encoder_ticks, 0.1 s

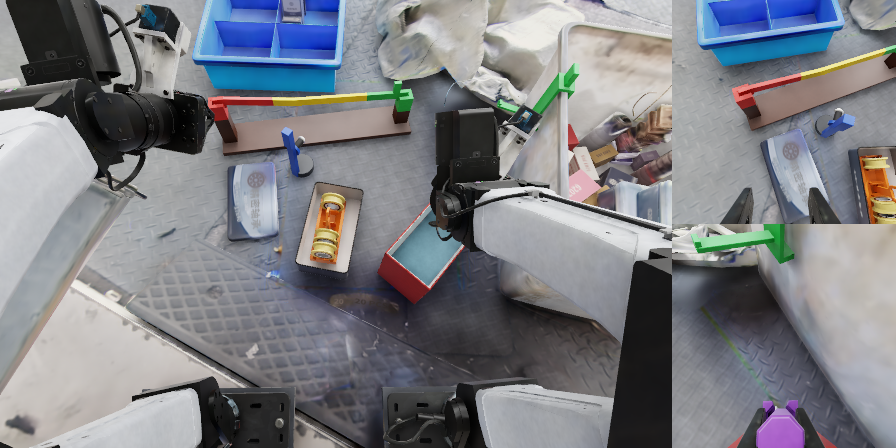R joints 5 88 35 -1 34 35, 342 -232 165, 54 -52 -66, -68 -73 1, 20. L joints 11 82 57 -25 16 18, 386 195 261, 66 -15 -73, -23 -97 0, 36. Camera 56 4 659, 39 0 -92, -1 -100 0
2102,3047,2451,2040,2438,2449,20,2175,2986,2701,1764,2235,2256,36

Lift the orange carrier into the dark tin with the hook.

2100,3046,2457,2021,2433,2447,5,2175,2986,2701,1764,2235,2256,36
